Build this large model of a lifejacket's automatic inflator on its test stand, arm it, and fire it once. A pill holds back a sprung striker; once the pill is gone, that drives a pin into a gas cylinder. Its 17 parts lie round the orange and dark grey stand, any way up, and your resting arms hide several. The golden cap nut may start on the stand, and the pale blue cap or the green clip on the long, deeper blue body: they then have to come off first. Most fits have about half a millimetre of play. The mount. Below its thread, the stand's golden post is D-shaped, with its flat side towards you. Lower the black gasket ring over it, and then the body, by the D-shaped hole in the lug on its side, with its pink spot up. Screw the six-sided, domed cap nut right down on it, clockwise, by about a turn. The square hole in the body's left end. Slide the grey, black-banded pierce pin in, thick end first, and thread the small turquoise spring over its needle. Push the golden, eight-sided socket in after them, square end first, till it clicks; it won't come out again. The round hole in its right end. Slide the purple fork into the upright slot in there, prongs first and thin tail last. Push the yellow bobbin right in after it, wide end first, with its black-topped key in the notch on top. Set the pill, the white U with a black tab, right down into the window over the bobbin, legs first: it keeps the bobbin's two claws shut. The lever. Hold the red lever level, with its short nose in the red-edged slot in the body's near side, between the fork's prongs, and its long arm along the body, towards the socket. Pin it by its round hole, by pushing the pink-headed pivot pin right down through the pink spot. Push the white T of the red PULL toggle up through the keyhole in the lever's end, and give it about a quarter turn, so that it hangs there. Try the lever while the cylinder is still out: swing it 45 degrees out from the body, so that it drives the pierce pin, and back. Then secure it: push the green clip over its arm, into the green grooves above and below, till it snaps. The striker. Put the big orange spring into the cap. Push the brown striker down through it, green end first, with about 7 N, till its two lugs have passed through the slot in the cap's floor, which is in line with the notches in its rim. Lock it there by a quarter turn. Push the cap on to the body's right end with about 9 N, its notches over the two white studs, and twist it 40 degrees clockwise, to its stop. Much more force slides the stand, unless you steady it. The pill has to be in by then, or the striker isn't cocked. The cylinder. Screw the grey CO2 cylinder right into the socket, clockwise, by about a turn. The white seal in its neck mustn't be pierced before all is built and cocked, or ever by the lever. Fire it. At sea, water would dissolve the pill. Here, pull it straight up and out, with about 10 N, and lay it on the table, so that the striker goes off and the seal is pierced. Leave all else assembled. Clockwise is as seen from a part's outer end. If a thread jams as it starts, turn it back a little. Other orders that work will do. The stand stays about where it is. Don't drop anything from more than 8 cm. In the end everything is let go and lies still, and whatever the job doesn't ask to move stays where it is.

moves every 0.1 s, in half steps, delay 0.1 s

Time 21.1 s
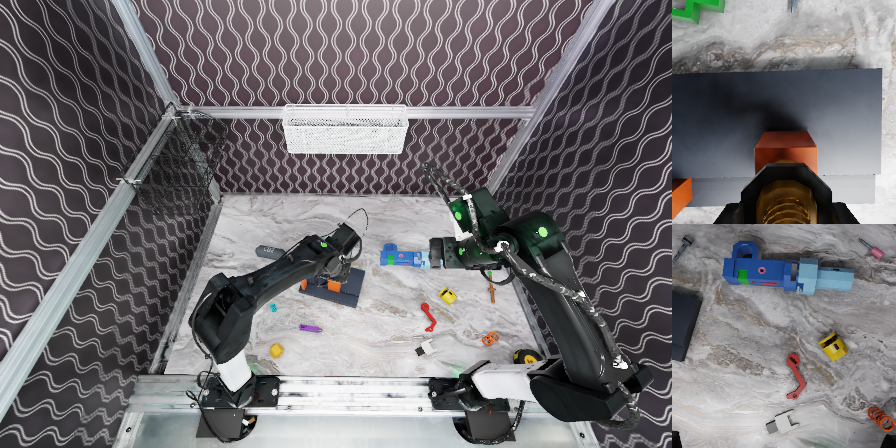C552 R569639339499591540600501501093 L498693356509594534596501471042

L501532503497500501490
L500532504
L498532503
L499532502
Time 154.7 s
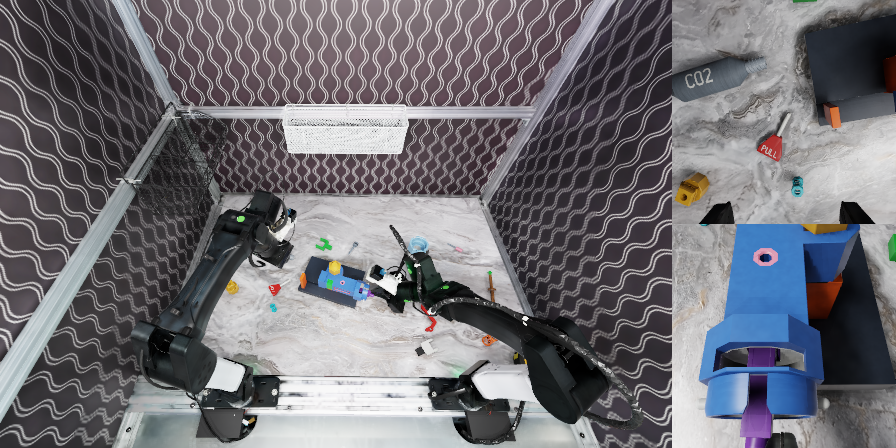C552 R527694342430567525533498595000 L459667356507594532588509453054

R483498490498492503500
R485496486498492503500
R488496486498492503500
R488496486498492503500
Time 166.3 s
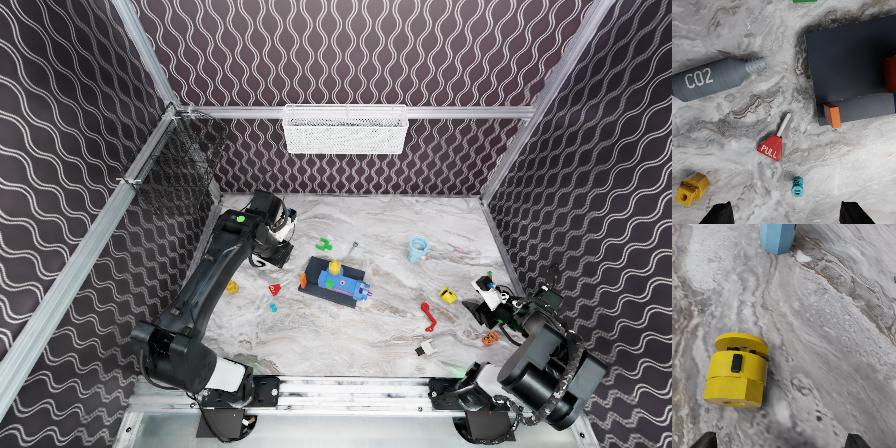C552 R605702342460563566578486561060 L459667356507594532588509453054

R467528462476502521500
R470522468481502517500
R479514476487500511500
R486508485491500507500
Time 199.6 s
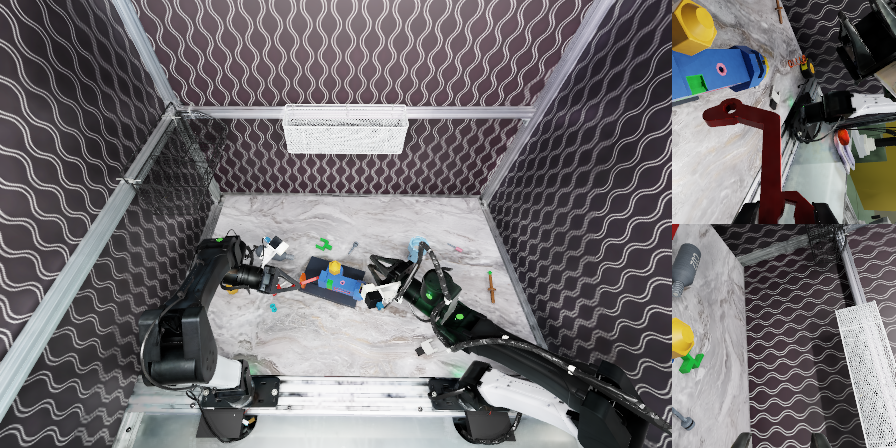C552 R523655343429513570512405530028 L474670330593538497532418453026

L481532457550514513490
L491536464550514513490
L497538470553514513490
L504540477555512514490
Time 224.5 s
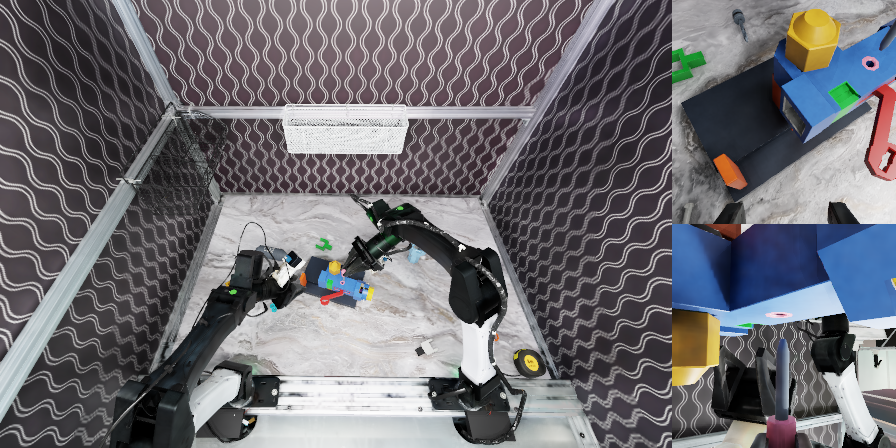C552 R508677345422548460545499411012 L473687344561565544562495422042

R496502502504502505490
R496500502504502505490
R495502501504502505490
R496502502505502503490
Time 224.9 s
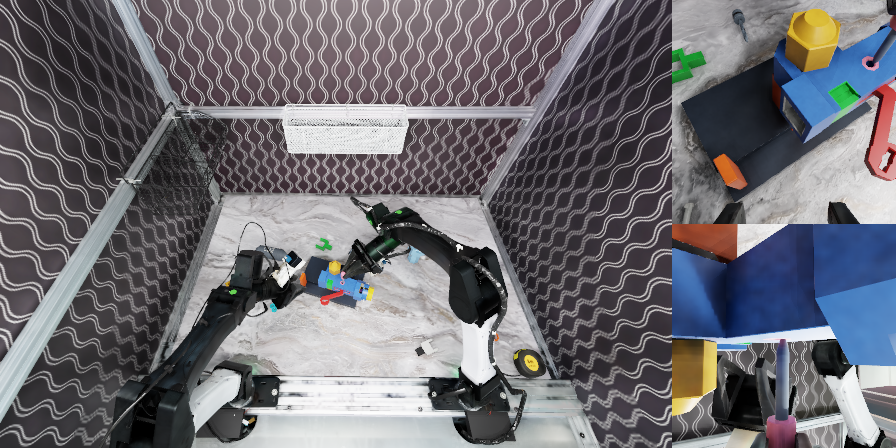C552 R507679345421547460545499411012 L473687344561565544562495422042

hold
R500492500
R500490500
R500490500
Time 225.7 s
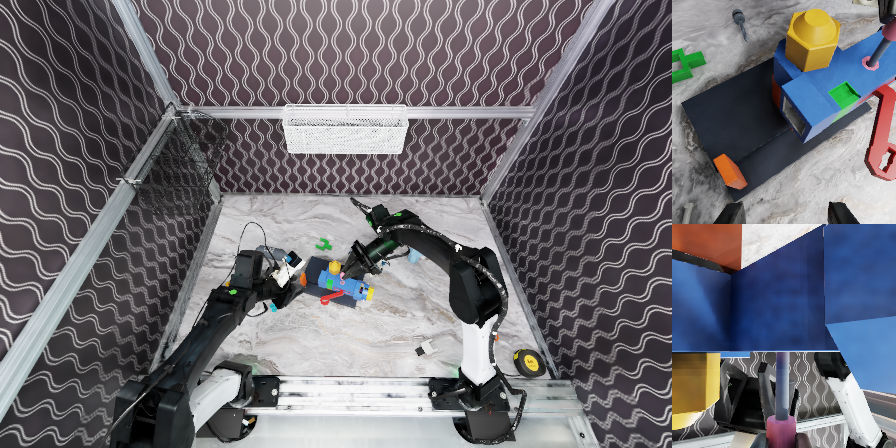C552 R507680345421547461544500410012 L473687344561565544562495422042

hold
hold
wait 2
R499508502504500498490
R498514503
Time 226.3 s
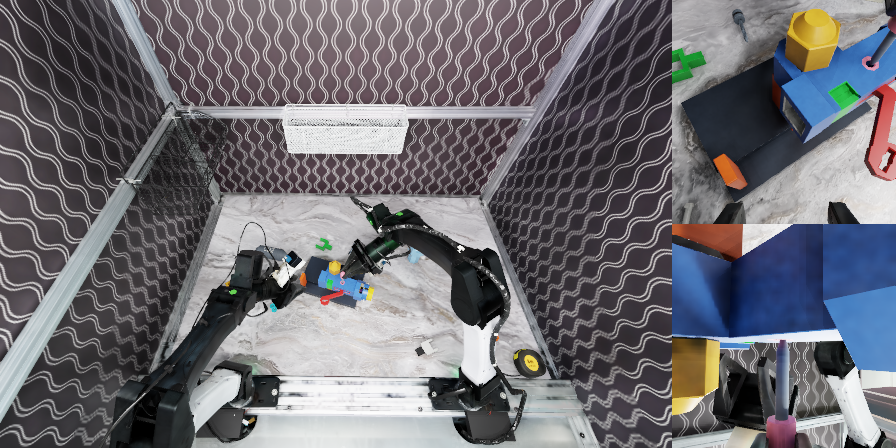C552 R507679345420547461544501410012 L473687344561565544562495422042

R498516503505502499490
R499516502
R501518503
R498516503
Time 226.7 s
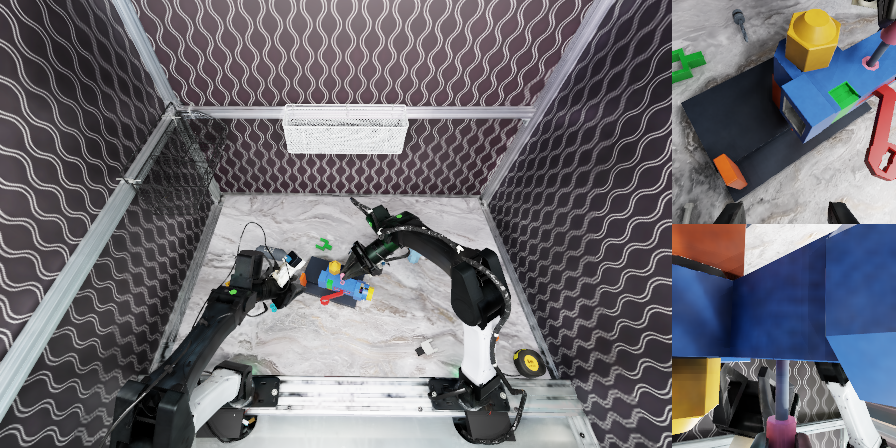C552 R507682345421548462544502410012 L473687344561565544562495422042

R499516502
R500518504
R500518504
R500520504
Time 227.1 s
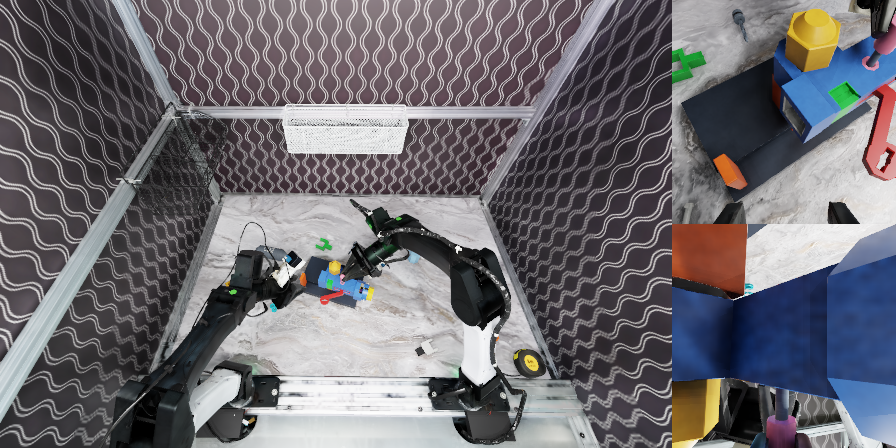C552 R507684345421548463544502410012 L473687344561565544562495422042

R500520504
R501522505
R502524508
R502524508
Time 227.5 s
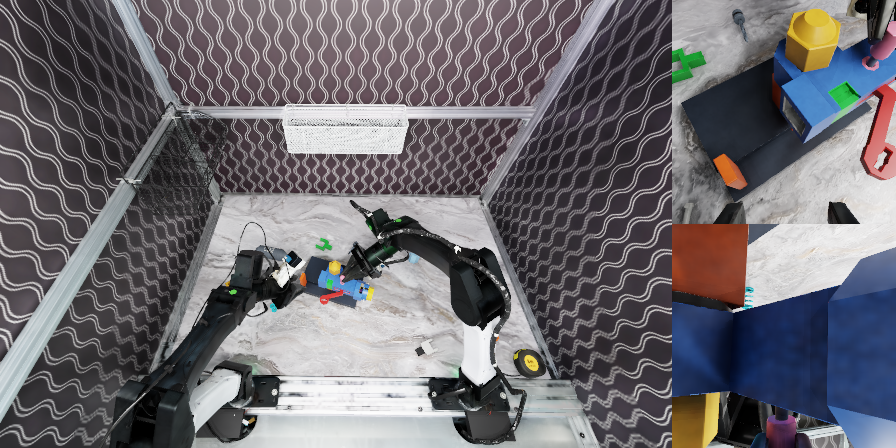C552 R507685345420548463544503410012 L473687344561565544562495422042

R503526506
R503528506498502499490
R503526506
R501522505
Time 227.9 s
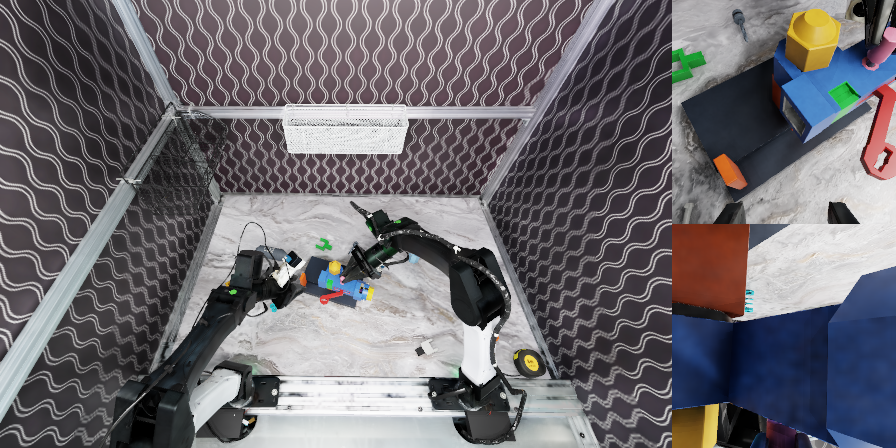C552 R507686345420548463544504410012 L473687344561565544562495422042

R501518505
R503518506
R503518506
R503518506
R502516504
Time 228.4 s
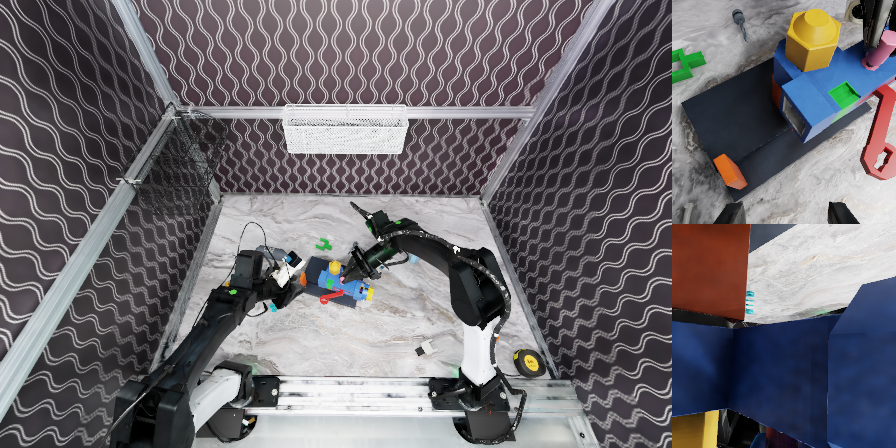C552 R507687345420548463543504410012 L473687344561565544562495422042

R501516503
R499514502
R499512502
R499512502
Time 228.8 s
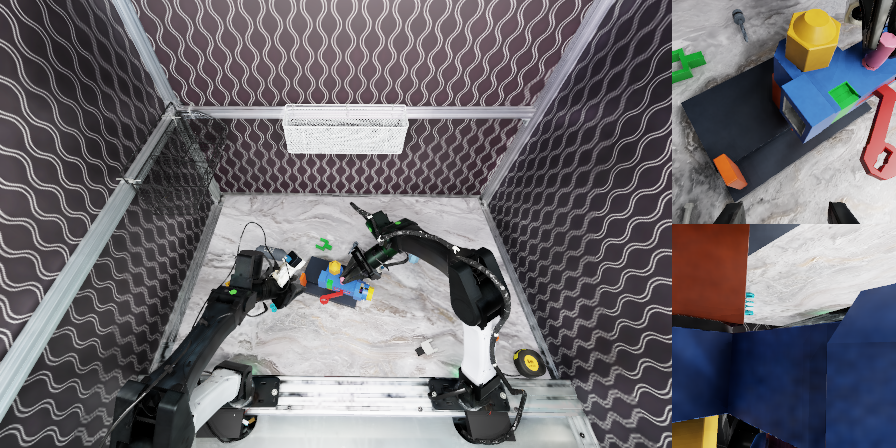C552 R507687345420548463543503410012 L473687344561565544562495422042

R499510502
R499508502
R501504503
R501504503
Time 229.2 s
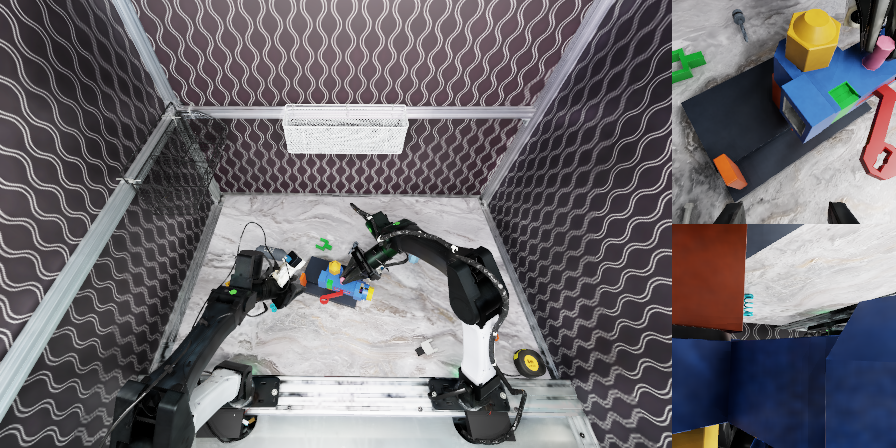C552 R507688345420547463543502410012 L473687344561565544562495422042

R501504503
R500500500500500500490
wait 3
R500500500500500500514
R500500500500500500508
R520488509500500500506
R542472511
R570466504500500488506
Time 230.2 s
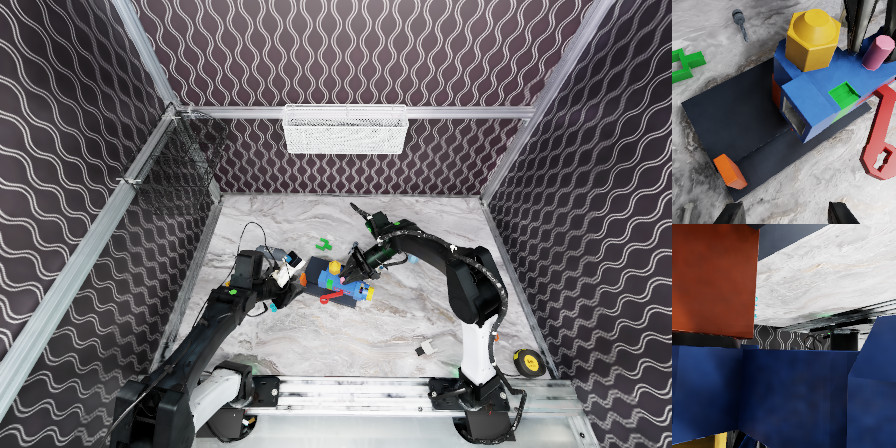C552 R508689347420548463543503410021 L473687344561565544562495422042

R588460496505502480506
R582456483509500477500
R586454465512498472509
R594458451513498466509
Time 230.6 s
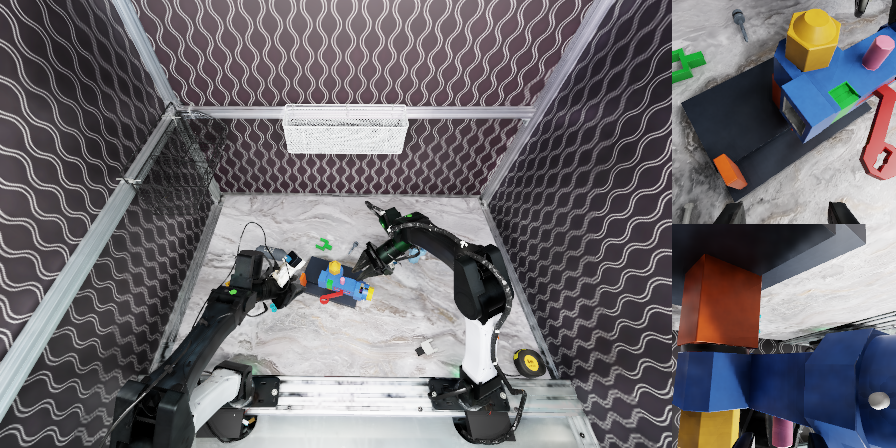C552 R518688349423555467541502409027 L473687344561565544562495422042

R589462450514498469505
R590472449515500467509
R591482447517500463509
R585486450513500466505
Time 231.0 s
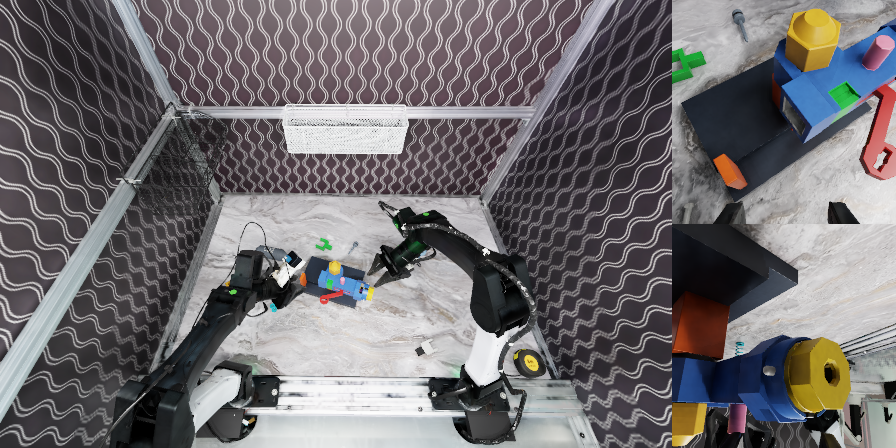C552 R532686343436571471542502409040 L473687344561565544562495422042

R585490450516502465509
R586496448517502463509
R581500448516502465505
R578502451518502466500
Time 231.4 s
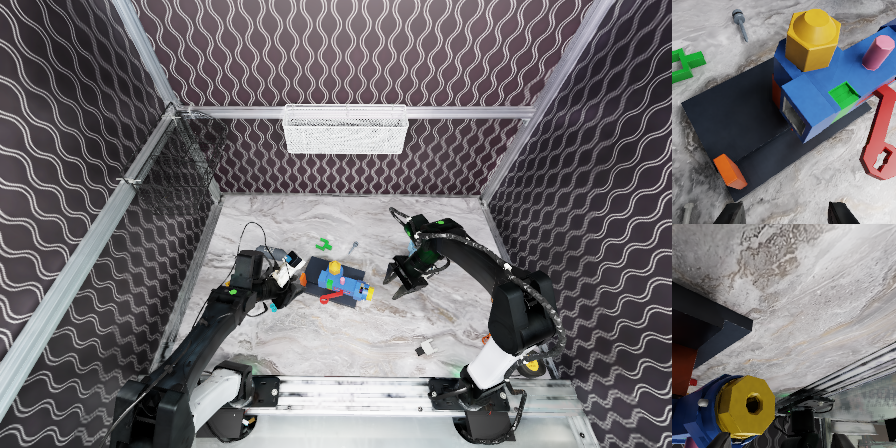C552 R544688336450583477542500409047 L473687344561565544562495422042

R576508450519502467500
R573512448519502467500
R570516448519502467500
R566520451519504467500
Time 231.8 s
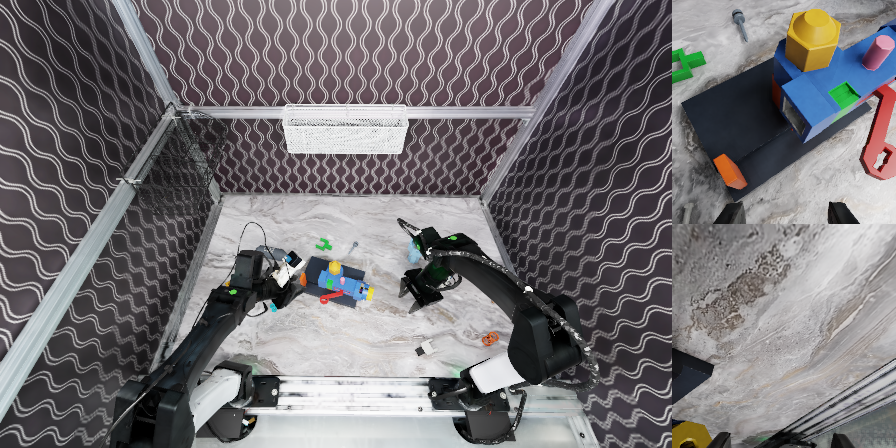C552 R555692327464592483543500410047 L473687344561565544562495422042

R567526449519506467500
R563530449519504467500
R557530450520504470500
R550526458519506472500
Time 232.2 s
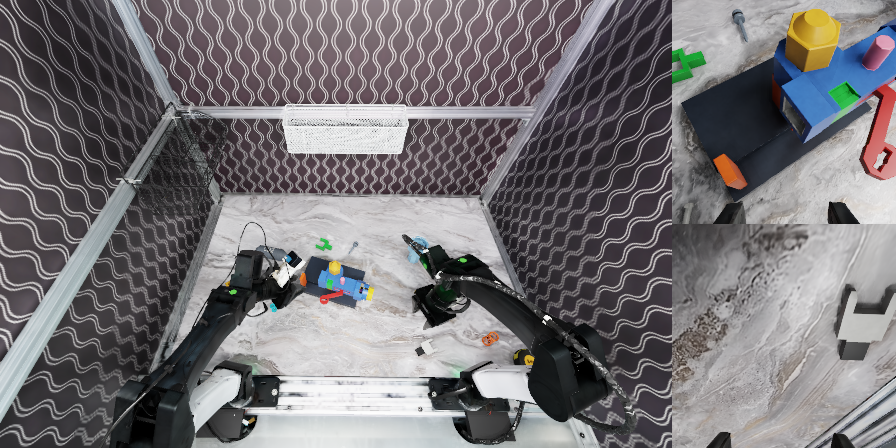C552 R564698318480597489543499410047 L473687344561565544562495422042

R543522467517506475500
R529508482513506482500
R524506486510506487500
R520506486511506490500
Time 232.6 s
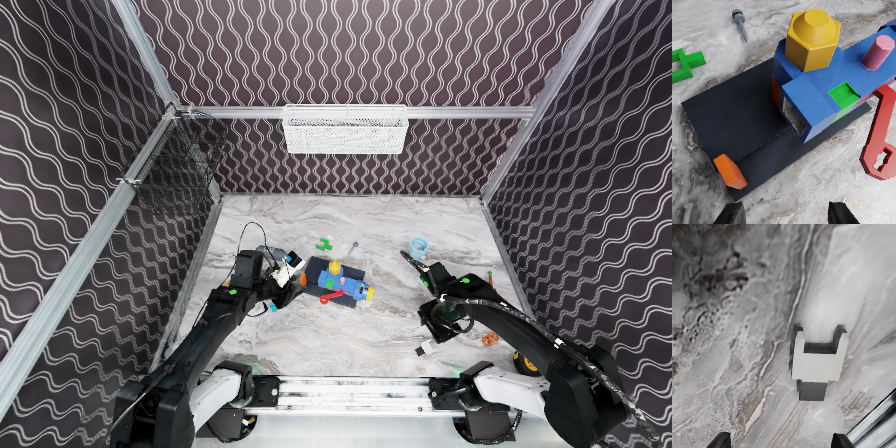C552 R568702313490599494543499410047 L473687344561565544562495422042

R520508482509506489500
R517504482508506491500
R515502486507506492500
R515502486509506493500
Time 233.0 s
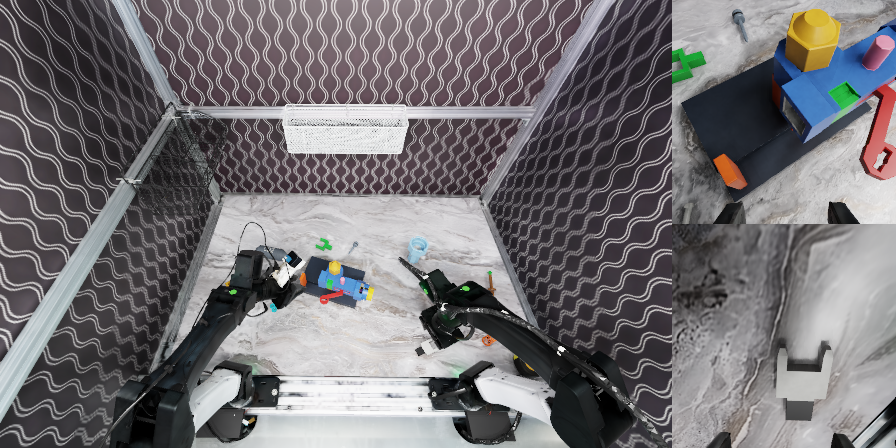C552 R570705310494600497542499409047 L473687344561565544562495422042

R514502485509504493500
R514500485507504492500
R511498490506504494500
R510496494505504496500
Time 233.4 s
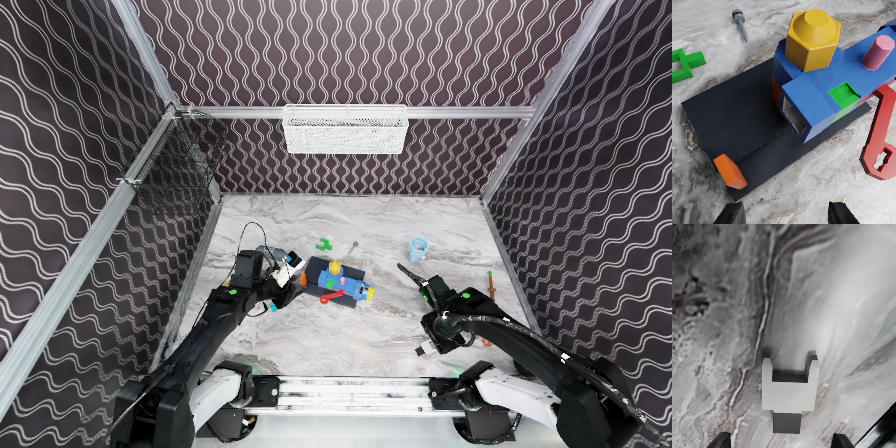C552 R571707308497600499543500410047 L473687344561565544562495422042

R509492496504504498500
R508490495504504498500
R508490495
R508490495
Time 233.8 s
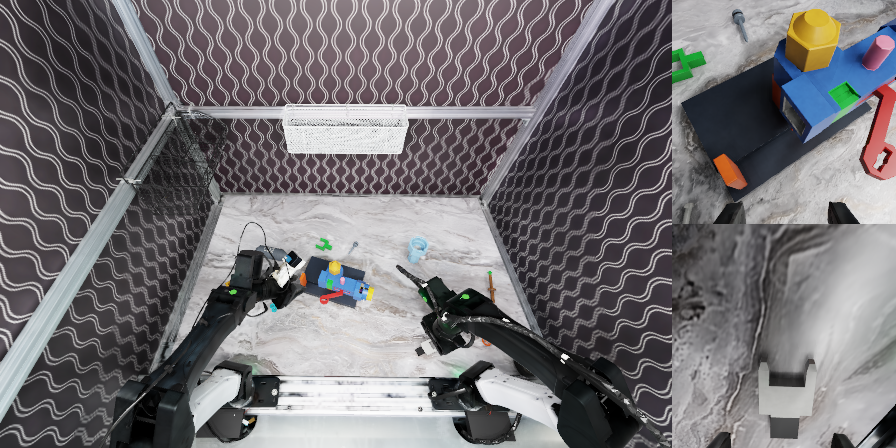C552 R572707308497600499542500409047 L473687344561565544562495422042

R505492496
R503496495
R503498495
R502498497
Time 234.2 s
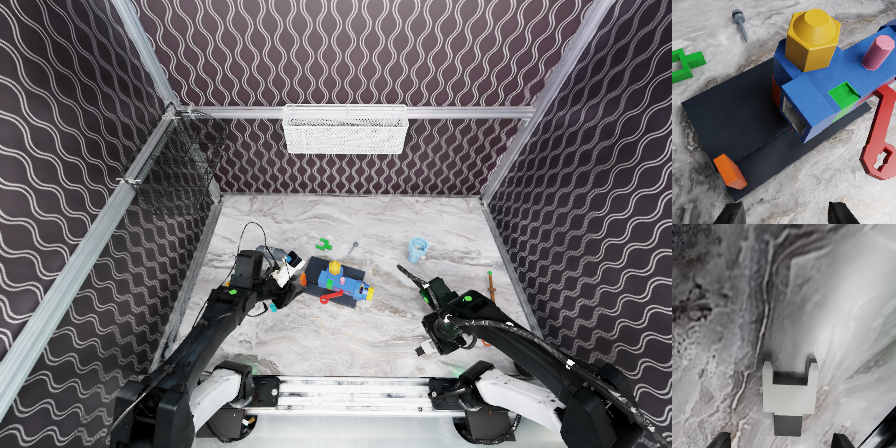C552 R572706308498600501541502409047 L473687344561565544562495422042

hold
hold
hold
hold
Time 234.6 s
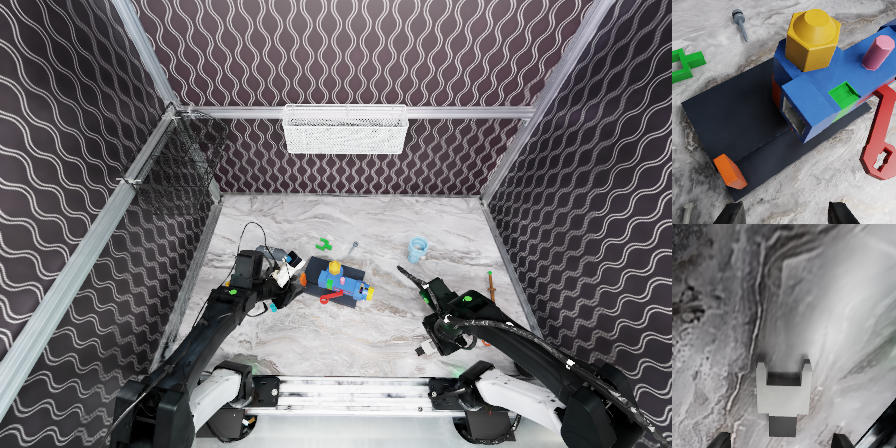C552 R572706308498600501541501409047 L473687344561565544562495422042

hold
R499518502501500503500
R497536501
R498542499501502503500
R496542502
R493536508
R493534508
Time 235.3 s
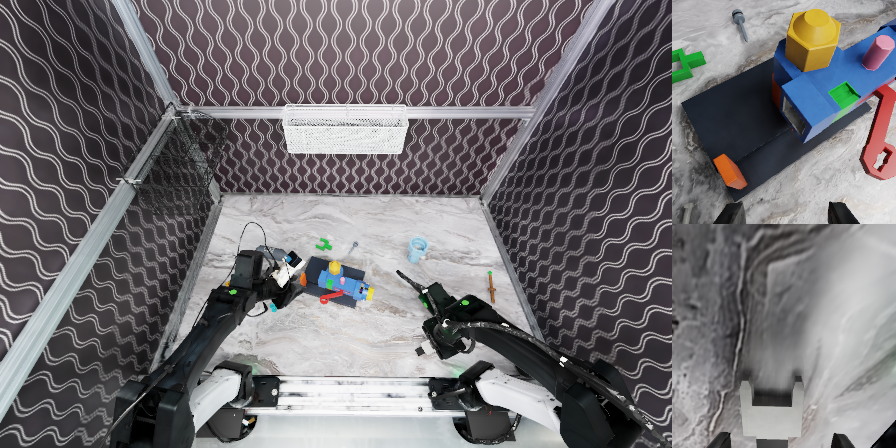C552 R573712307499600500541500409047 L473687344561565544562495422042

R494532506
R494524506
R497522505
R497522505
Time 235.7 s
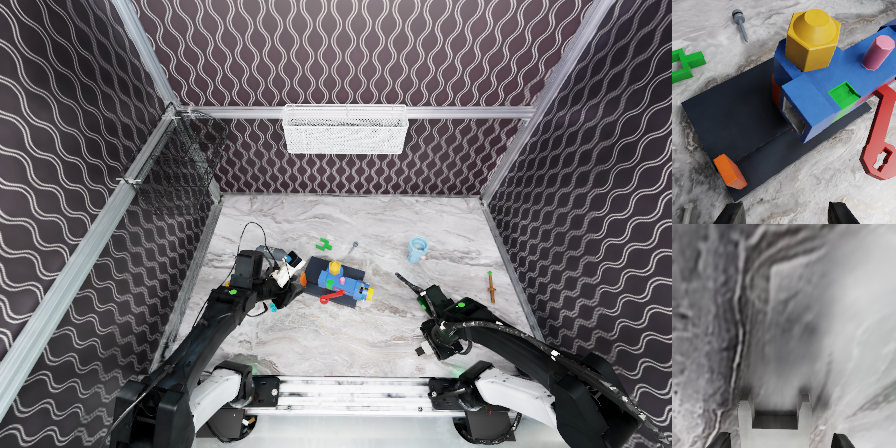C552 R573715307499600501540501409047 L473687344561565544562495422042

R499526502
R497524501
R497518501
R497512501
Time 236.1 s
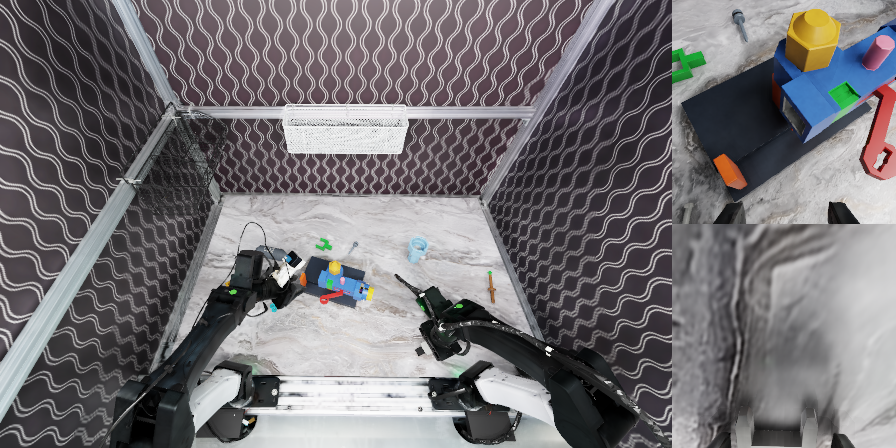C552 R573717307498600501541501409047 L473687344561565544562495422042

R497510501
R499510497
R499508497
R499504497
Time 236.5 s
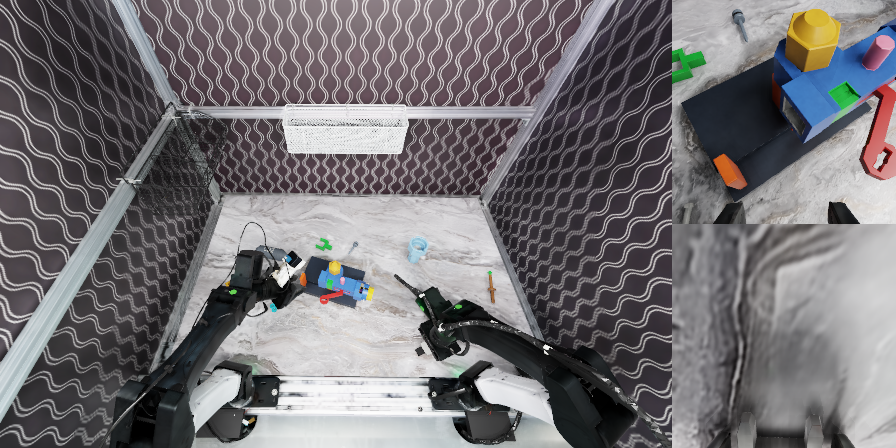C552 R573718308498600501541502409047 L473687344561565544562495422042

hold
hold
hold
hold
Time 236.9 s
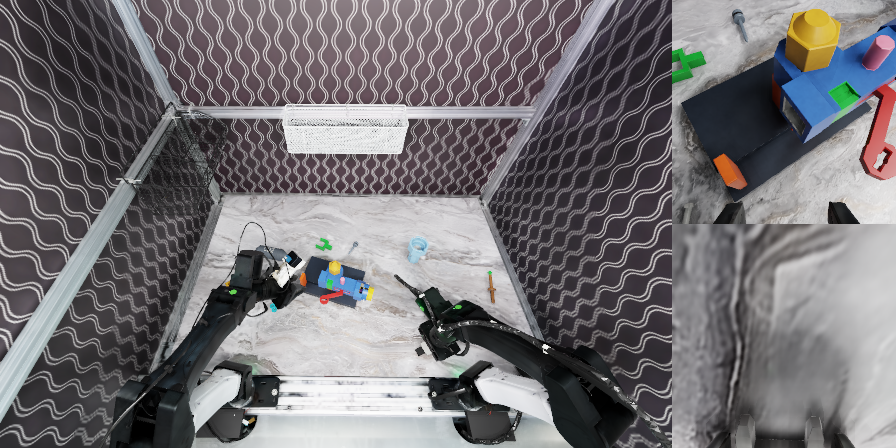C552 R572718308497600501540502408047 L473687344561565544562495422042

R500500500498502499460
R500500500500502500460
R500500500500502500465
R500500500500500500465
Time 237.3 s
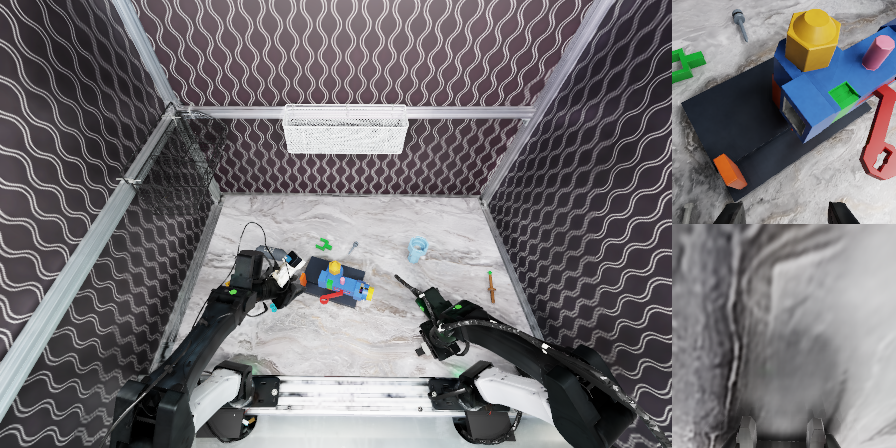C552 R572718307497600501540501408035 L473687344561565544562495422042

R500500500500500500465
hold
R500474500 L522478499511506502500
R497448501 L540456498522512502500
R474418520501496514490 L557432501535516504500
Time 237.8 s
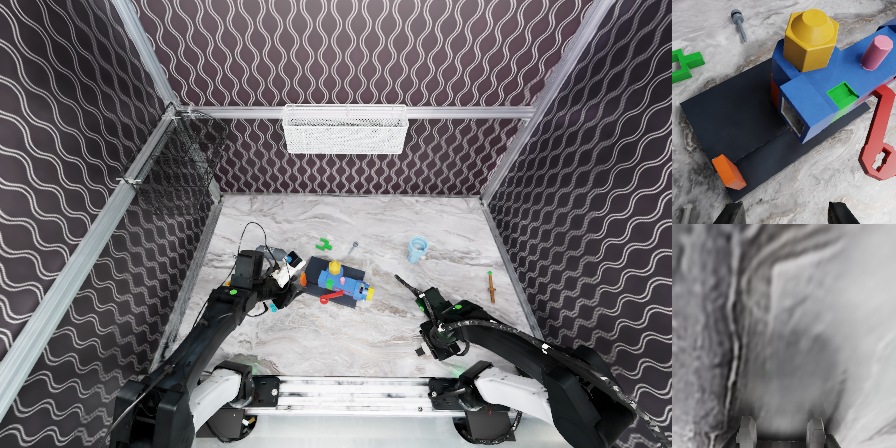C552 R572718307498600500540501408035 L475687343562565543561495421042

R453400540500494528490 L559412509546514504500
R437400549498488538490 L558400520551512504500
R429408549495482544490 L555396525554510504500
R422414547494478545490 L555394525555508502500
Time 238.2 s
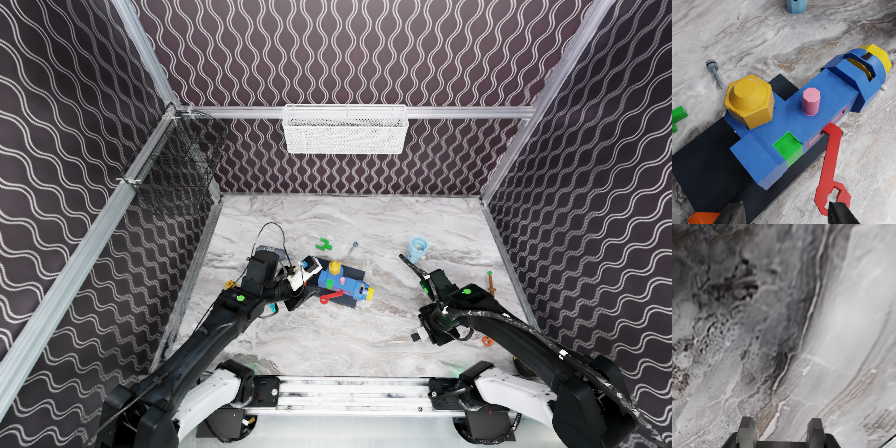C552 R565703316482598502539509408035 L487677341567559545549512413042

R418416549497476549490 L556394523556510503500
R412414551499476553490 L554390522557510501500
R411414552501478554490 L555386525559510502500
R410414554500478556490 L553392524557508501500
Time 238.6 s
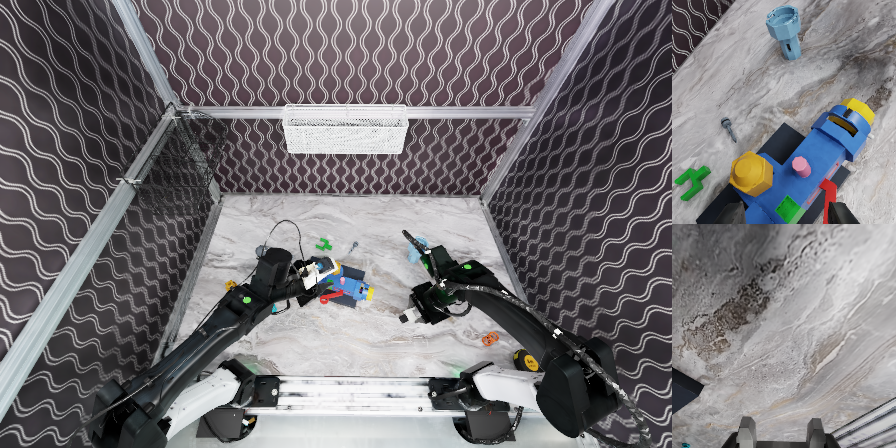C552 R554692325461592498543516411035 L497665341571549550539532414042

R409414556502478557490 L553400524553508501500
R414418552503478555490 L533424522539502500500
R416422548504478553490 L515440523529498498500
R431432538504482544490 L502454520521496496500
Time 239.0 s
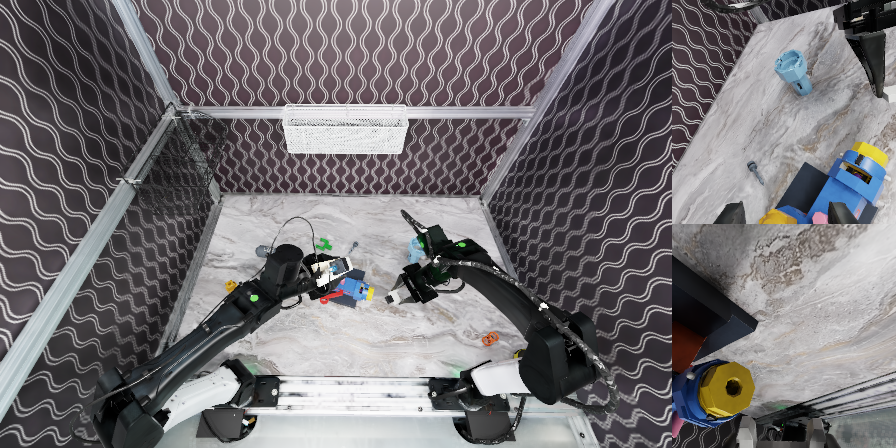C552 R543684334441580493544525414035 L503657342573542553533546418042

R431432538506482545490 L500460516516496496500
R427430541507482548490 L501462514515496495500
R433436539507484543490 L501462514515496495500
R430434545509484545490 L502466513512496495500
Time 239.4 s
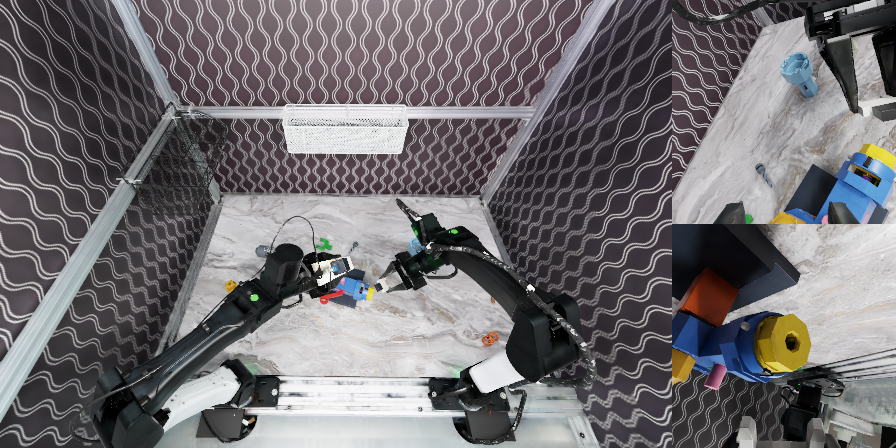C552 R534678340428569488543530415035 L503656343573541555534549419042

R429432546509484547490 L501474510509496496500
R434434542509484545490 L500486504
R438438538510486543490
R444440532509486540490
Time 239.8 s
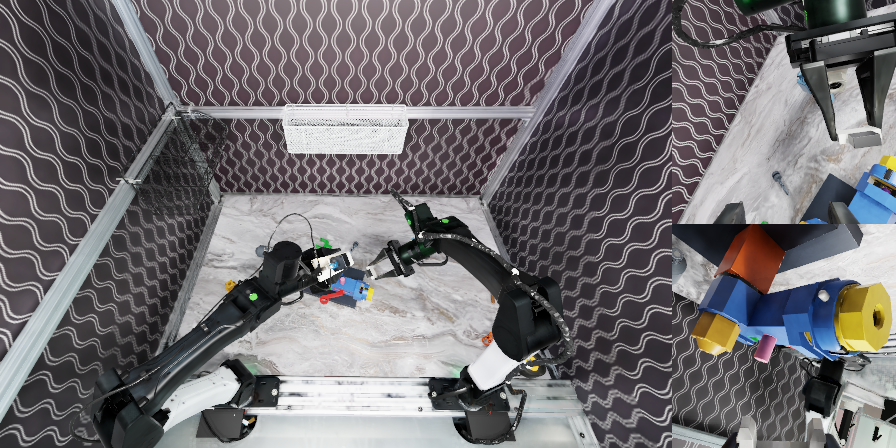C552 R527674347419557485541536416035 L503652344573537558536551422042

R449442528510488538490 L500502496
R453446525510488534490 L502502497
R462454517510490527490
R464456514509490524490
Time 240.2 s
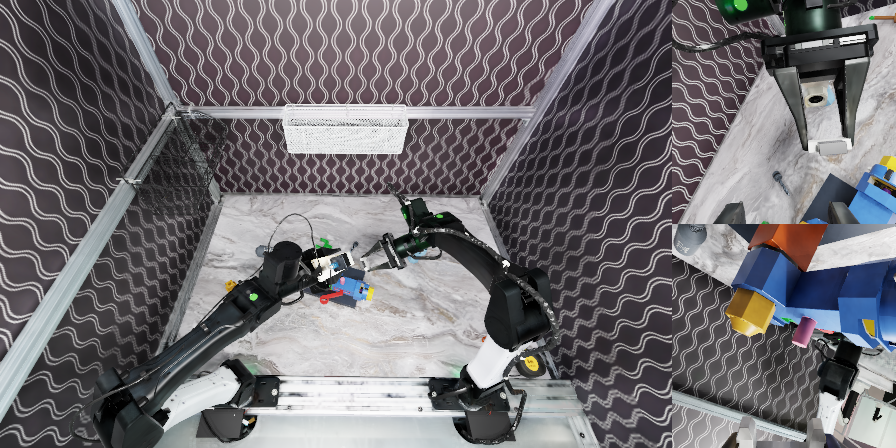C552 R523672351414549484539541417035 L503652344573537558536552422042

R467458513507490523490
R467458513507490523490
R467460513507490523490
R466460510507490523490
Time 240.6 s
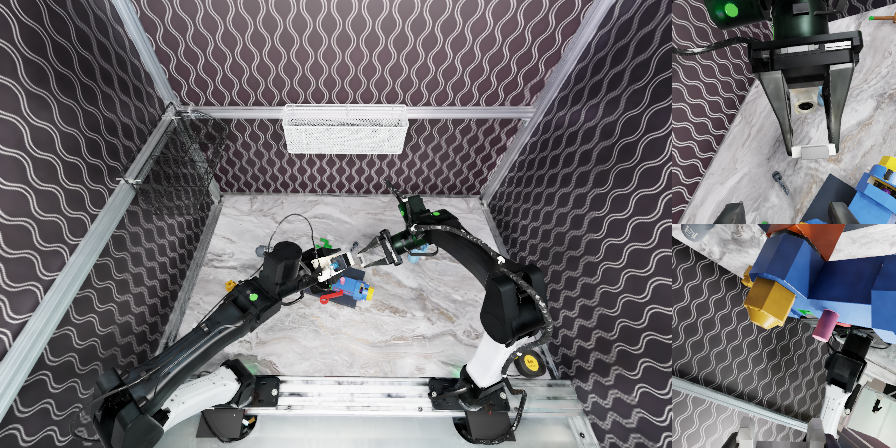C552 R520670353412544482538543418035 L504652344573537558536552422042

R466460510507492523490
R472462509508492521490
R475464506509492517490
R479468504510492515490
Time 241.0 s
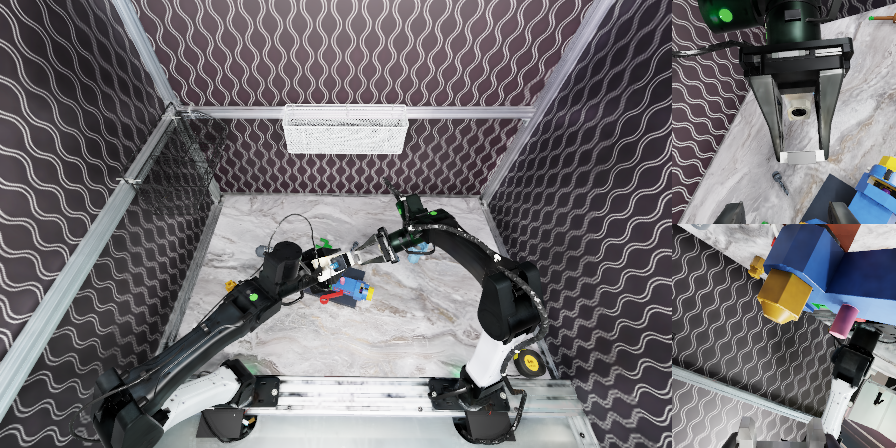C552 R518669354410540482536544418035 L504652344573537558536552422042

R482468503508492514490
R481470501508494514490
R481470501508494514490
R487474499507494511490
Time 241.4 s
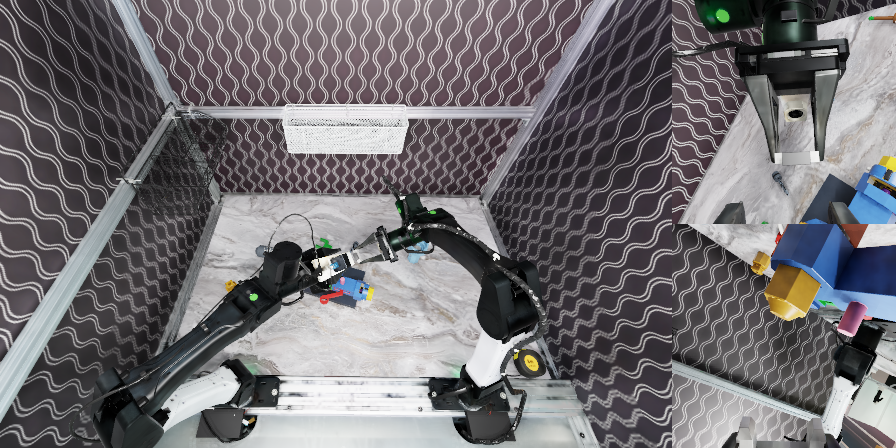C552 R517668355409538481536546419035 L504652344573537558536552422042

R491480499505496508490
R496486502504498505490
hold
hold
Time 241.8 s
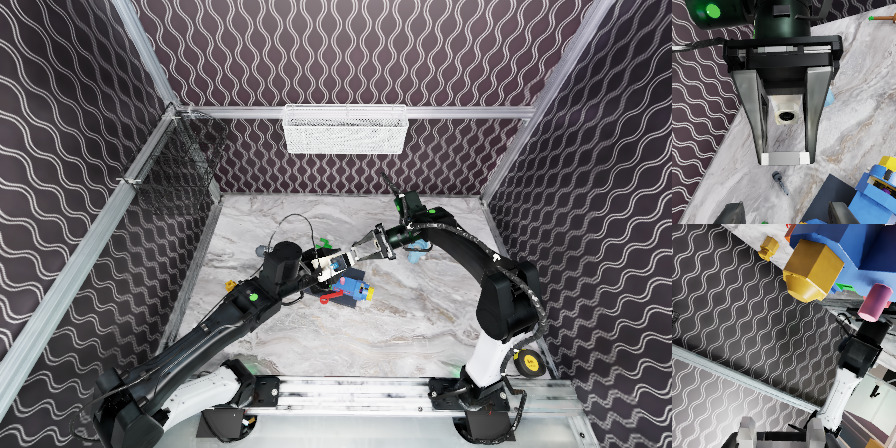C552 R516665355408535480536549420035 L504652344573537558536552422042

hold
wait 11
L515510511498502499500
L525514521
L528516523499504497500
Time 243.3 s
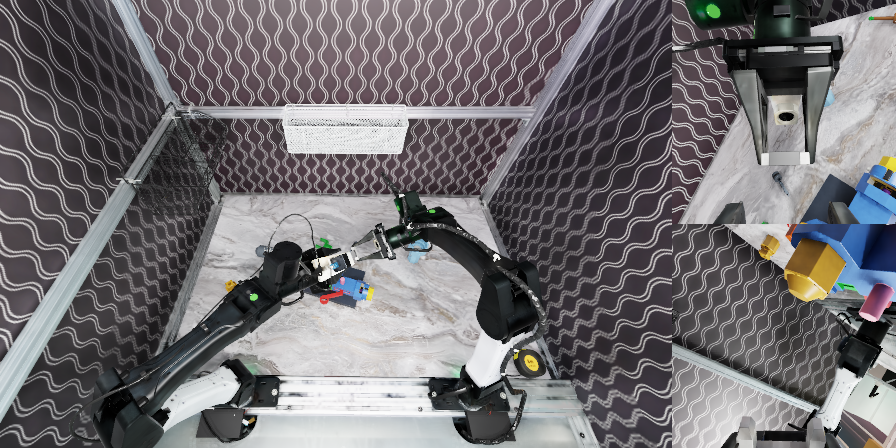C552 R516665355408535480536550421036 L504653345573537558536551422042

L530514524
L529502522501502494500
L528500519503502495500
L527500518501502494500
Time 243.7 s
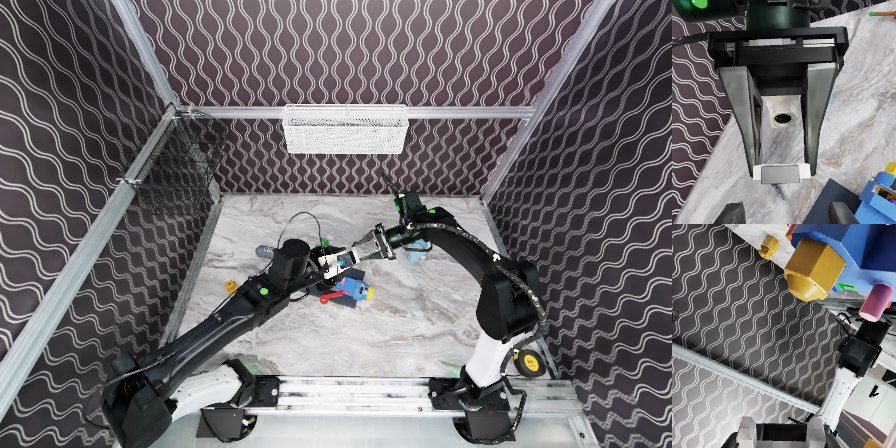C552 R516665355408535480536550421036 L508657348573538557534551421042

L520494517501500494500
L518492517501500494500
L520494517
L522494518
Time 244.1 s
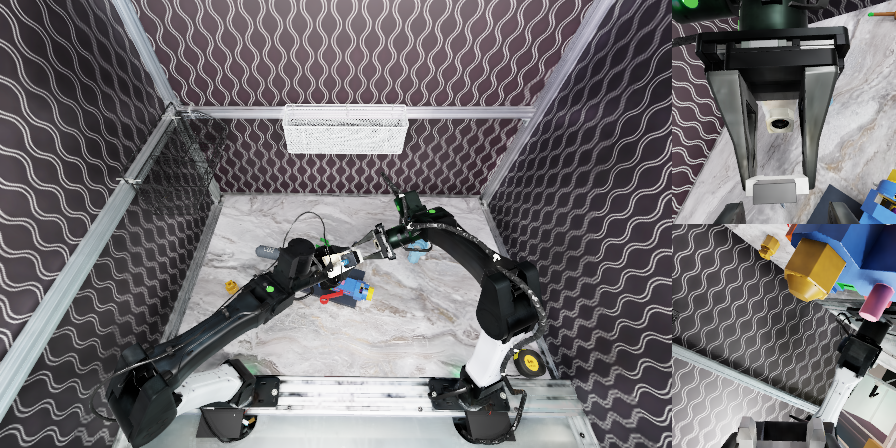C552 R516665355408535480536550421036 L510658349573538556534551421042

L522492518
L517486515503500495500
L512480514503498495500
L509478512504498493500
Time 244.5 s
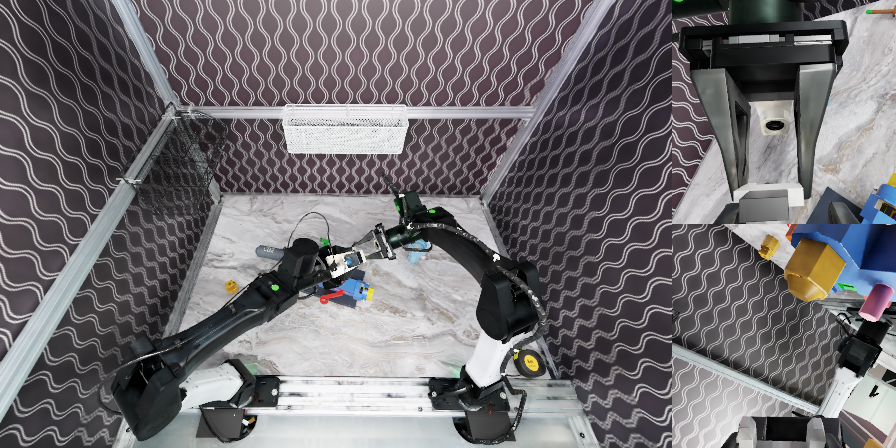C552 R516665355408535480536550421036 L511660350574539555533550420042

L509478512503498495500
L509482512503498495500
L507484511
L507486509
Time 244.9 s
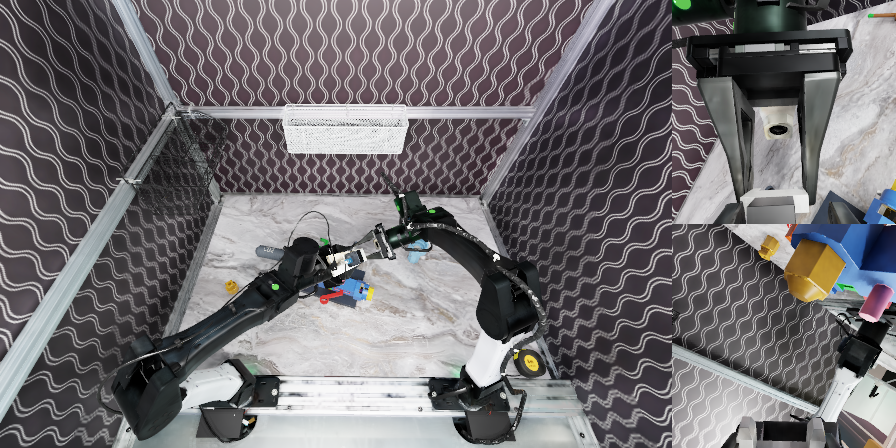C552 R516665355408535480536550421036 L512658350574537556534551421042

L504492505
L502494504
hold
hold
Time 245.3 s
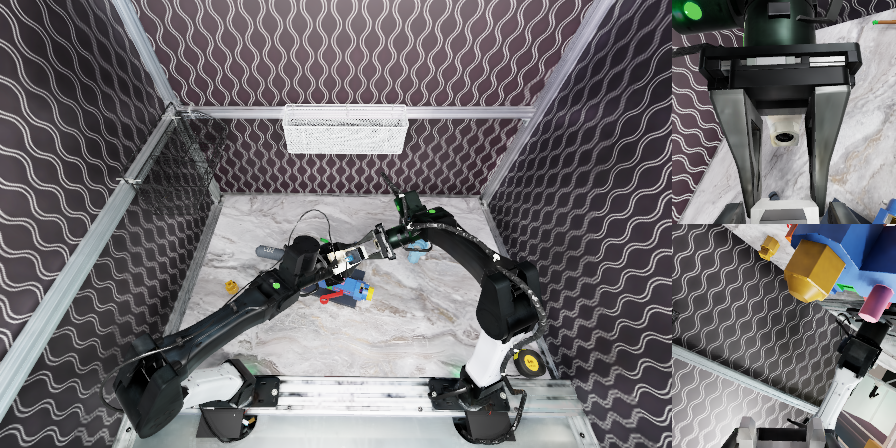C552 R516665355408535481536550421036 L513657351574536556535551421042

hold
hold
L500502500500500500460
L500500500500500500460
L500500500500500500481
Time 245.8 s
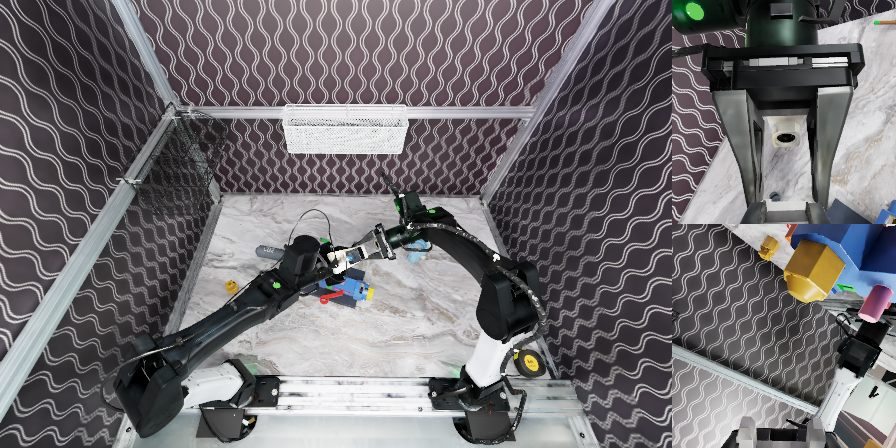C552 R516665355408535481536550421036 L512657351574536557535551422019

L500502500500500500482
L500502500500500500482
L500502500500500500482
R500502500500500500521
R500500500500500500521
R514496504500500500519
R528492507
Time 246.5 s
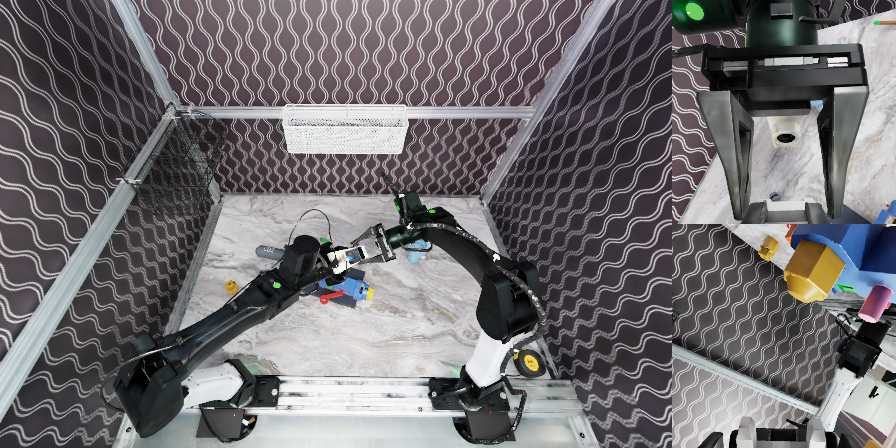C552 R516665355408535480536549421054 L513657351574536557535551422019

R538486511
R542478511
R543476506
R539476500
